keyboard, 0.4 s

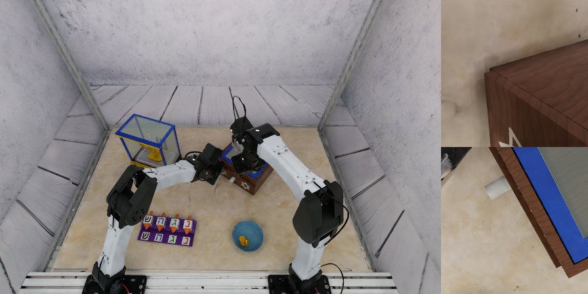R 86 696 481, -7 97 21, 93 -1 38, 49. L -1 832 572, 38 79 49, 48 -62 62, 0. Camera 879, 0 76 65, 100 0 0

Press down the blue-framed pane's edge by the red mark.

R> d47 r2 w75 i6 q6 j3 x49 L> a23 r18 s32
